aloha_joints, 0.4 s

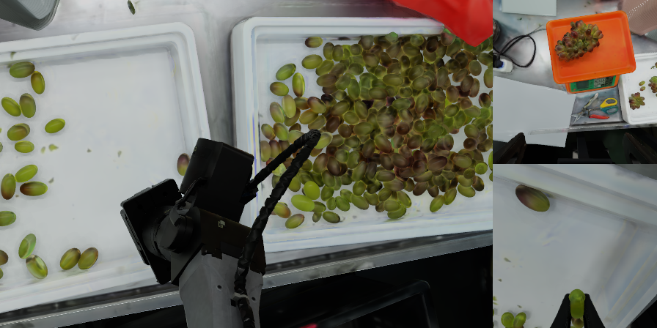R joints -23 106 57 -41 0 43, 272 -332 62, 0 -1 -100, -92 -39 0, 14. L joints 13 78 99 -84 7 11, 275 254 385, 47 -1 -88, 0 -100 2, 93. Camera 377 -51 1054, -4 -38 -92, -4 -92 39
[0.231, 1.353, 1.727, -1.473, 0.118, 0.191, 1.00, -0.410, 1.845, 0.987, -0.708, 0.007, 0.751, 0.15]

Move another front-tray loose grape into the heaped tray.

[0.231, 1.353, 1.727, -1.473, 0.118, 0.191, 1.00, -0.583, 1.917, 1.173, -0.824, 0.006, 0.605, 0.14]
